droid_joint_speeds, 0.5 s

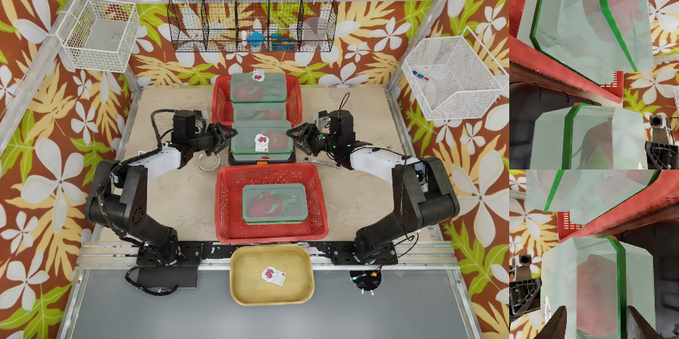R joints 17 87 43 12 -36 58, 356 -93 147, 49 76 -43, -6 -47 -88, 48. L joints -13 86 43 9 39 -55, 360 114 147, 49 -76 -44, 5 -47 88, 48. Camera -185 27 887, 49 1 -87, 0 -100 -1

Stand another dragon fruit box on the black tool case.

[0.00, 0.04, -0.04, 0.07, -0.01, 0.00, 0.53, 0.00, 0.04, -0.04, 0.08, 0.00, 0.00, 0.54]
